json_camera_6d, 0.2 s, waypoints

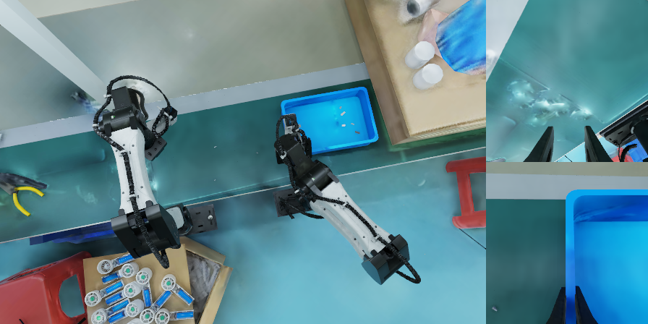R 139 -76 1046, -7 -55 83, 98 -17 -3, 8. L -257 -42 974, 0 18 98, 78 61 -11, 30. Camera 1082, 0 -16 -99
{"right": {"position": [0.139, -0.076, 1.046], "rotation": [-0.157, -0.814, -0.559, 0.985, -0.171, -0.028], "gripper": 0.008}, "left": {"position": [-0.257, -0.042, 0.974], "rotation": [0.624, -0.769, 0.136, 0.781, 0.614, -0.113], "gripper": 0.030}}

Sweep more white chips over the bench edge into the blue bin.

{"right": {"position": [0.126, -0.080, 1.048], "rotation": [-0.137, -0.802, -0.582, 0.981, -0.192, 0.034], "gripper": 0.000}, "left": {"position": [-0.256, -0.042, 0.975], "rotation": [0.626, -0.768, 0.137, 0.780, 0.616, -0.110], "gripper": 0.030}}
